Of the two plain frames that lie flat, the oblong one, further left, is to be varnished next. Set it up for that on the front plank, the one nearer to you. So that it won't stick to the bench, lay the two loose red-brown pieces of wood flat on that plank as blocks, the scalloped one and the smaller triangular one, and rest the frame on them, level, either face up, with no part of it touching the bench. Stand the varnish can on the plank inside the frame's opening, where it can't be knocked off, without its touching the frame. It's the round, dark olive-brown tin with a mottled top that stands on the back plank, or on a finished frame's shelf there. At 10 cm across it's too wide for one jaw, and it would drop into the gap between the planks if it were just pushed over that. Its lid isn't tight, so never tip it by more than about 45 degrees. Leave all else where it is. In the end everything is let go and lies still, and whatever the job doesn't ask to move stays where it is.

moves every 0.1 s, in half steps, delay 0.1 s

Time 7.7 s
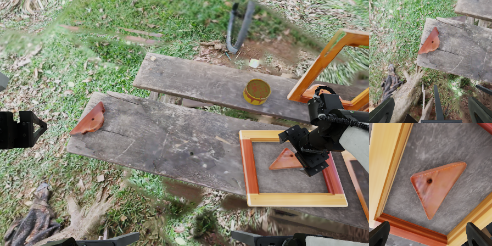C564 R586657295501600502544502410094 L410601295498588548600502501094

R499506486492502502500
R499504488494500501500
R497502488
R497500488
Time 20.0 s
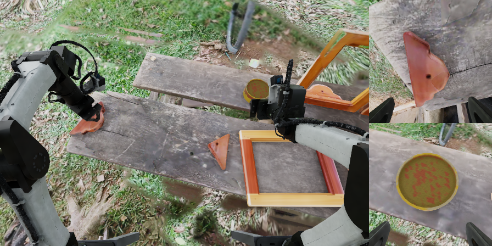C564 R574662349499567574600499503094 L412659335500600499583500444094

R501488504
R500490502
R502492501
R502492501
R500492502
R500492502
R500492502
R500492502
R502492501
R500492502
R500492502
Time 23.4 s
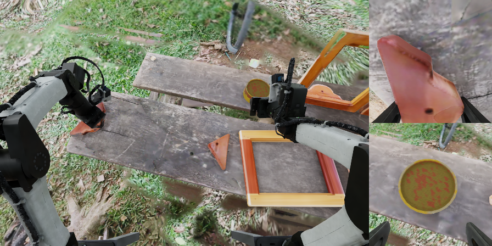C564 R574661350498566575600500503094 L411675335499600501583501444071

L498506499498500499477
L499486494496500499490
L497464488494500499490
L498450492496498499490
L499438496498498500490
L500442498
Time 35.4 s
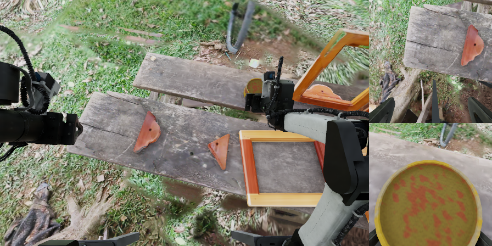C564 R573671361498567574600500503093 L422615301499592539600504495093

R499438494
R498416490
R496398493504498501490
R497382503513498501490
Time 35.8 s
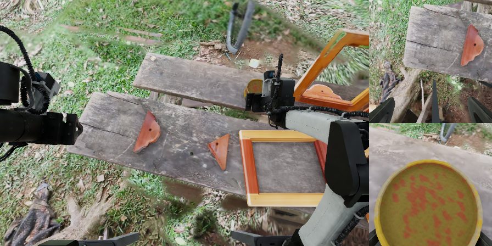C564 R573670359498572570600500503092 L422615301499592539600504495093

R498386517521498501490
R497394523525498500490
R496404526525498500490
R495410524525498500490
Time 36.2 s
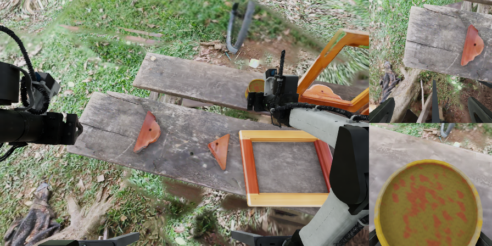C564 R573667357498574567600500503092 L422615301499592539600504495093

R496408528525498500490
R499406529527498502490
R498410527525500502490
R497428523523498501490
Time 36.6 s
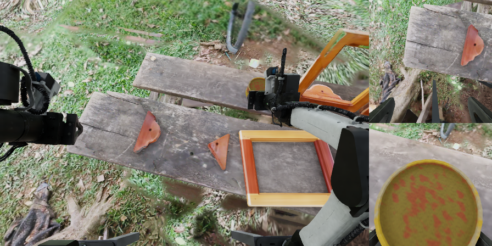C564 R573665358498573568600500503092 L422615301499592539600504495093

R496454517516498500490
R498484511508500500490
R499500506
R501504504
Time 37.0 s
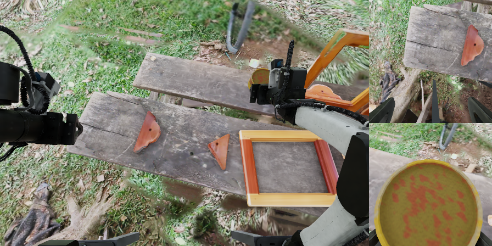C564 R573656360498567574600500503092 L422615301499592539600504495093

R501504504
R499504502
R499506502
R500506500
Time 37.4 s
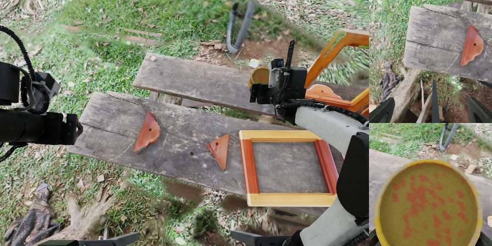C564 R573655361498566575600500503092 L422615301499592539600504495093

R500508500
R500508500
R500508500
R500508500
R480506486498494500490
R461506474500488500490
R424506446500478500490
R392506418500468500490
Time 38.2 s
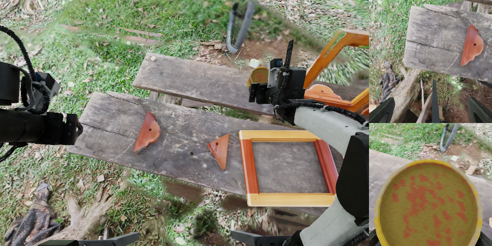C564 R572655361497565576600500504092 L422615301499592539600504495093

R375500398498462500490
R371486399502460501490
R377482404504462501490
R381488403502464501490
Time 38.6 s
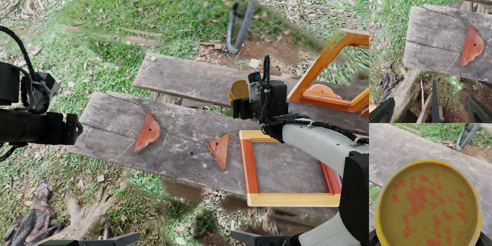C564 R554657348485567573598499521092 L422615301499592539600504495093

R382498398500464500490
R385504396498464500490
R389506395498466500490
R391504396498466500490
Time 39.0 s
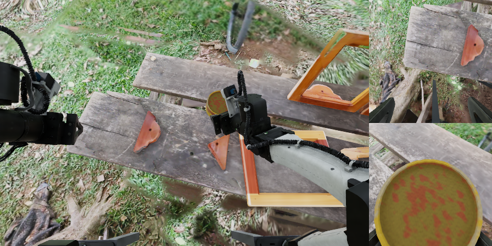C564 R533655335470566569591499540092 L422615301499592539600504495093

R394504398498468500490
R396504399498468500490
R414516413500472500490
R431526426500478502490
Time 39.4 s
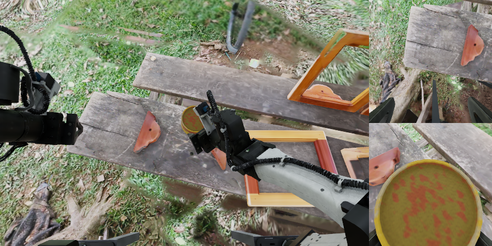C564 R510655318454565560579499562092 L422615301499592539600504495093

R464550453500490502490
R485572473500498502490
R503594487
R512606489493506497490
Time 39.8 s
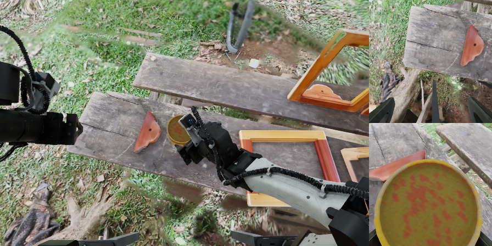C564 R501658312446562557572499569092 L422615301499592539600504495093

R517594484493506496490
R516578482493504496490
R517552484495504497490
R515538484495504497490
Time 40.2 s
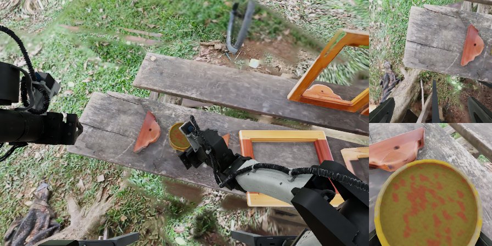C564 R501669311448564556573499569092 L422615301499592539600504495093

R517532484495504495490
R516532482493504496490
R518536481492504494490
R518536481492504494490
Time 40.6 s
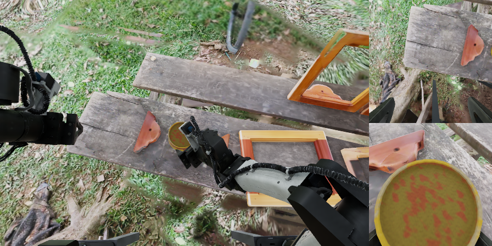C564 R501669312447563557573499569092 L422615301499592539600504495093

R518534481492504494490
R513526487493502496490
R512522489493502496490
R510520489493502496490
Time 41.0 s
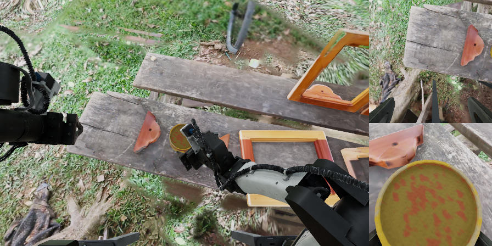C564 R502671311448563557574500568092 L422615301499592539600504495093

R510520489494500493490
R510520489494500493490
R510520489494500493490
R510520489494500493490
R510520491494500493490
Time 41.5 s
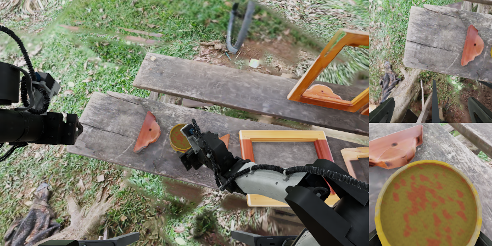C564 R502671311448563558574500567092 L422615301499592539600504495093

R508518492494500493490
R508516492495500495490
R508516492495500495490
R508516492495500495490
R508516492495500495490
R508516492495500495490
R508516492495500495490
R508516492495500495490
R508516492495500495490
R508516492495500495490
R506514492495500495490
R506512492495500495490
R507512494
R507512494
R507512494
R507512494
R505512495
R505512495
R507512494
R507512494
R505512495
R505512495495500497514
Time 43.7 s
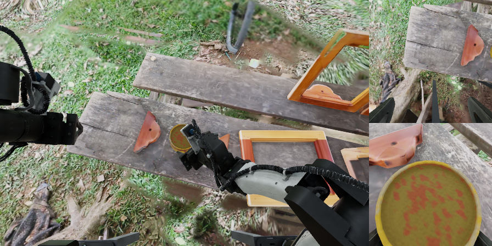C564 R502671310448563558574500567092 L422615301499592539600504495093

R507512494
R507512494
hold
hold
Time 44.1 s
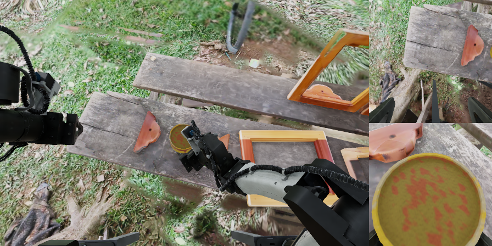C564 R503673310449565556574499567094 L422615301499592539600504495093

hold
R511492485
R522484472
R537466456496500499500
R545450448495500497500
R554414448493498497481
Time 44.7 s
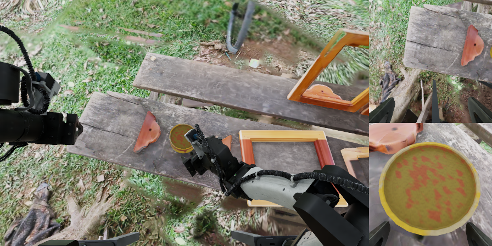C564 R507672305451567555574499568094 L422615301499592539600504495093

R559382455496498499481
R576372482498472500490
R596384504500448498500
R614412522498434492500
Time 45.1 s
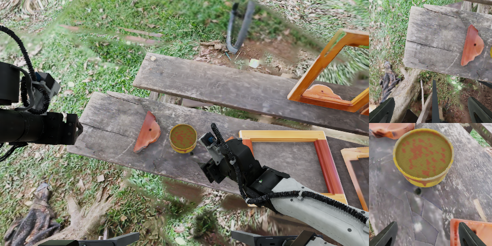C564 R518663297454574550574500568075 L422615301499592539600504495093

R607418526501424494500
R605418529507420494500
R610432532508418492500
R619450527505418488500
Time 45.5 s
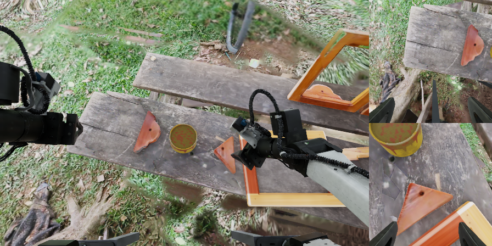C564 R546657304453583529557503582075 L422615301499592539600504495093

R626456528505418486500
R628460528507418486500
R629464525505420486500
R617470524507430486500
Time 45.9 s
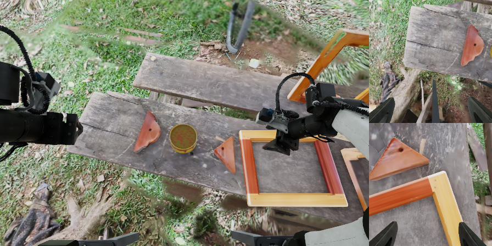C564 R570656311454588509530506595075 L422615301499592539600504495093

R606474524509438486500
R577472523510454489500
R558470527512470491500
R531470519513480495500
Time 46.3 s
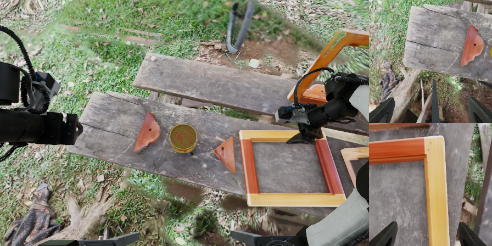C564 R586657316458591497507506600075 L422615301499592539600504495093

R518468514512488497500
R509470512512492499500
R510470516512494499500
R510470518512496499500
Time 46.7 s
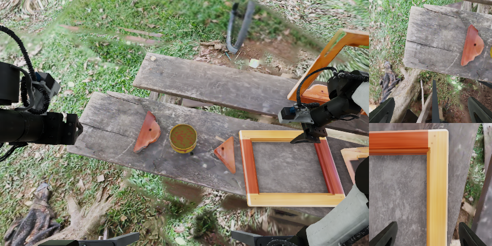C564 R588656316459591495502507600075 L422615301499592539600504495093

R510470518512496499500
R508476517512498499500
R502484508508498500500
R499490504
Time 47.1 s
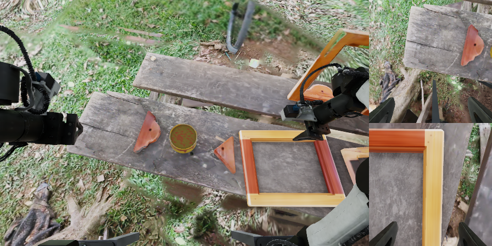C564 R589654318460592497501503600075 L422615301499592539600504495093

R497490505
R497490505
R497490503
R497490505
R497490505
R499490502
R499490502
R499492502
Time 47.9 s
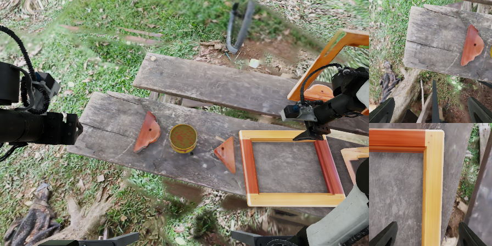C564 R589654318460592498500503600075 L422615301499592539600504495093

R499494502
hold
hold
hold
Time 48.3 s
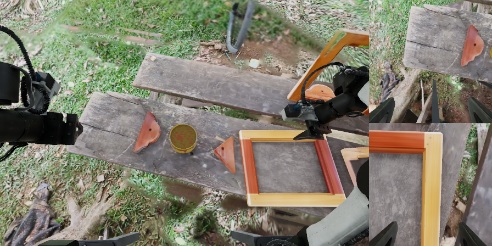C564 R589653318460591499500501600075 L422615301499592539600504495093

R502524508501502498500
R503546514503502497500
R504574516503504497500
R501600514
R500602510
R500598508
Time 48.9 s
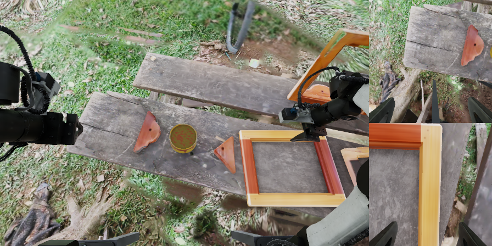C564 R589659319460592502501498600075 L422615301499592539600504495093

R499592502494502501500
R497588497492502502500
R495572497492502502500
R495558495492502502500
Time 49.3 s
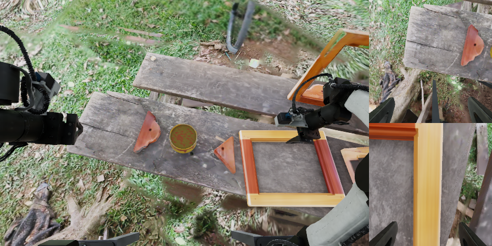C564 R590665319461592503501497600075 L422615301499592539600504495093

R495548497492502502500
R495546495492502502500
R494546493490502502500
R494544493490502502500
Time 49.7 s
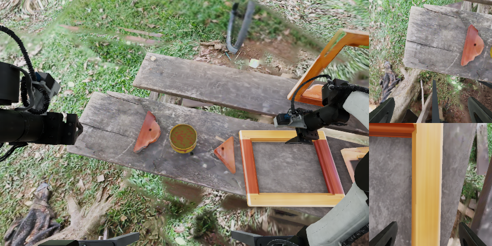C564 R590667320461592503501497600075 L422615301499592539600504495093

R496538491492502502460
R498522492494502501460
R500508498500500500460
R500504498500500500476
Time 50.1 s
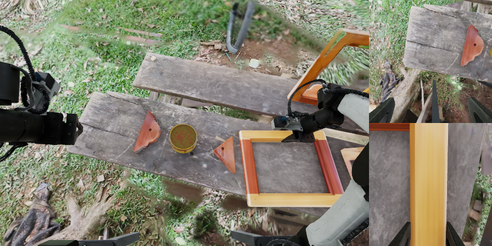C564 R589672319460592500502501600041 L422615301499592539600504495093

R500504498500500500476
R500504498498500500476
R499486494
R498466492496500501490
R497436488494500501490
R495404487492500502490
R494378485492500502490
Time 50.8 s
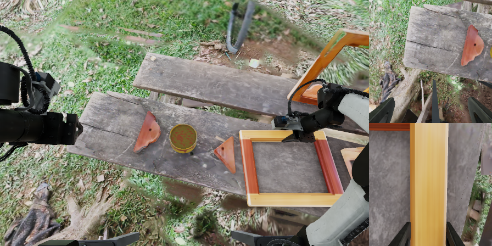C564 R590671320460592501502500600041 L422615301499592539600504495093

R492364475490500502490
R490374467490500502490
R488386466492500502490
R487404464492500502490
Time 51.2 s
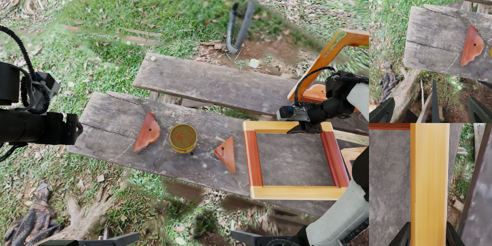C564 R591663323461592503502498600041 L422615301499592539600504495093

R487418464492500502490
R487426464492500502490
R487430464494500501490
R488430466
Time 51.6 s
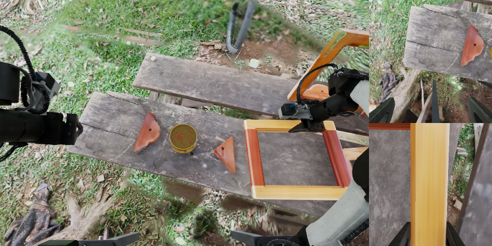C564 R591659323460592502502499600041 L422615301499592539600504495093

R490430467
R490436467
R490452467492500502490
R488478466486500503490
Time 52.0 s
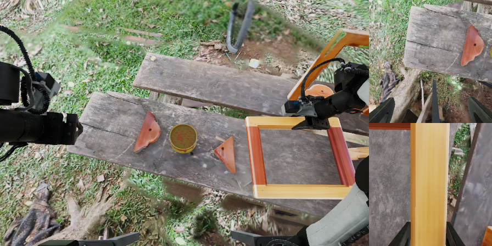C564 R591652323462592506502495600041 L422615301499592539600504495093

R491498469485500506490
R493506477486500503490
R497508486492500502490
R499508494
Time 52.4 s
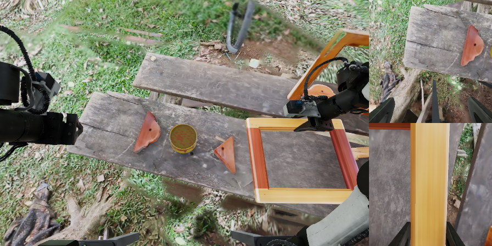C564 R590649320460592502502499600041 L422615301499592539600504495093

R500508498
R500508498
R500508498
R500508498
R500508498
R500508498
R500508498
R500508498
R500508498
R500508500
R500506500
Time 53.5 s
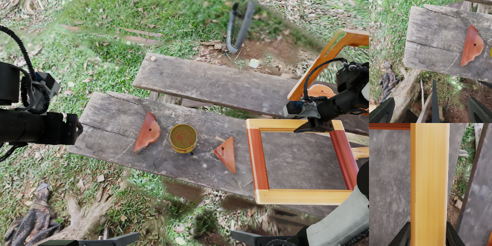C564 R590650319460592500502500600041 L422615301499592539600504495093

R500504502
R500504502
R500504502
R500504502
R500504502
R500504502
R500504502
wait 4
R480500511500504500490
R461500519502508500490
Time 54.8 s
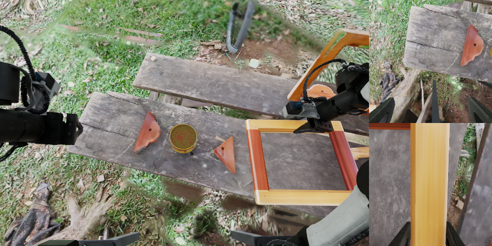C564 R589650319460592500502501600041 L422615301499592539600504495093

R427500530500514500490
R403496535502518501490
R390488540504520501490
R389482543507522503490
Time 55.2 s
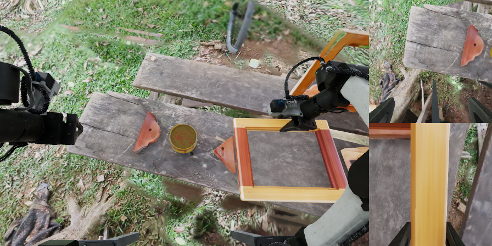C564 R577653321461592498503504600041 L422615301499592539600504495093

R390474546509524502490
R392472548509524504490
R393472550509524504490
R392470554511524504490
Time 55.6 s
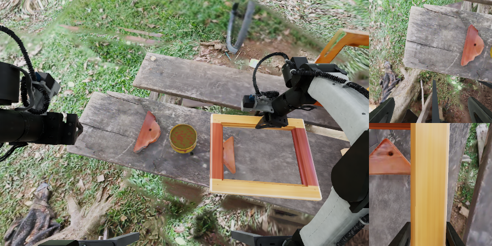C564 R559654324462593498509506599041 L422615301499592539600504495093

R389470563514524505490
R387472570514522507490
R385472572514522507490
R384472573514522509490
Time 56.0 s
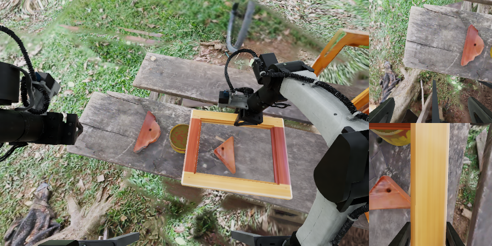C564 R543654327465593499514507599041 L422615301499592539600504495093

R381468571514520509490
R378466568515520511490
R388464563515516511490
R399464552513512511490
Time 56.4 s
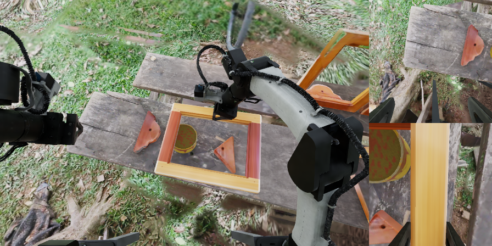C564 R526656333467594501521506598041 L422615301499592539600504495093

R415474549513508513490
R427484546513506513490
R446502541514504515490
R457516543518502516490
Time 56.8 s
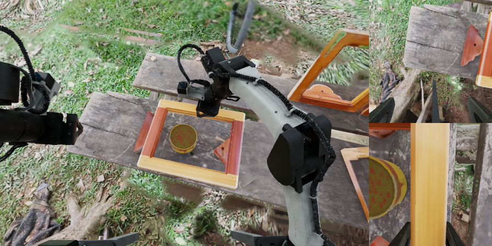C564 R512658337468595503524505597041 L422615301499592539600504495093

R467520543521500518490
R471526544521500518490
R471514542521500518490
R471508542519500518490
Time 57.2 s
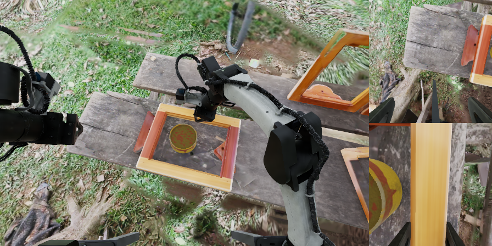C564 R511667337468595503525506597041 L422615301499592539600504495093

R476510537516500515490
R479514532515500513490
R480514529513500511490
R480514529513500511490
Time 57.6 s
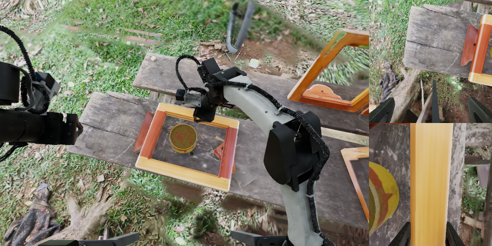C564 R511668337467594504525505597041 L422615301499592539600504495093

R480514529513500511490
R480514529513500511490
R480516529513500511490
R480516529513500511490
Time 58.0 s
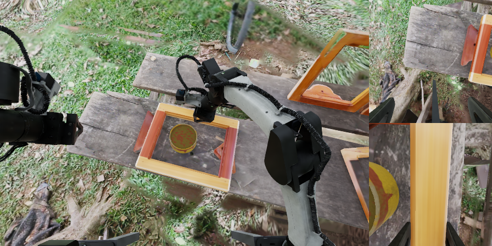C564 R511668337467594504525505597041 L422615301499592539600504495093

R480514529511500512490
R480514529511500510490
R480514529511500510490
R480516529511500510490
R480514529511500510490
R480514529511500510490
R480514529511500510490
R480514529511500510522
